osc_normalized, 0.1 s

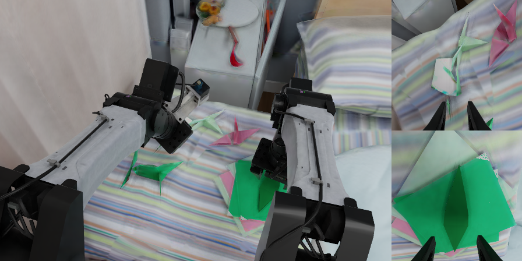R 434 -164 53, 0 0 -100, -26 -96 0, 53. L 508 57 79, 50 -15 -86, -58 -79 -20, 28. Camera 103 -55 701, 55 9 -83, 17 -99 0

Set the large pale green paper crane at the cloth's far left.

[-0.003, -0.002, -0.009, 0.000, 0.005, 0.000, -0.13, 0.000, 0.000, 0.000, 0.000, 0.000, 0.000, 0.41]
